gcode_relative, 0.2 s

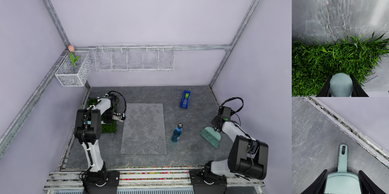R 299 -463 79, 38 -45 -81, -77 -64 0, 57. L 353 320 40, -3 24 -97, -100 -7 2, 28. Camera -120 53 894, 64 -1 -77, -2 -100 0

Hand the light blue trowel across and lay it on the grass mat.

T1 G91 G1 X-0.5 Y-0.2 Z-0.2 A0.0 B0.0 C0.0 S55.4
T2 G91 G1 X0.0 Y0.0 Z0.0 A0.0 B0.0 C0.0 S0.0
